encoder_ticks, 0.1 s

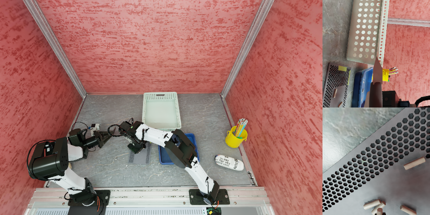R joints 57 129 106 -62 0 7, 249 75 35, 4 6 -100, 77 -64 -1, 3. L joints 18 95 22 46 73 -65, 316 235 104, 53 -84 -14, 9 -11 99, 10. Camera -133 -58 888, 64 -1 -77, -1 -100 0
2696,3521,3256,1338,2049,2127,3,2248,3128,2295,2572,2878,1313,10

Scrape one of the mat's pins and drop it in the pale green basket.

2682,3361,3142,1359,2049,2107,0,2187,3132,2298,2571,2877,1309,0
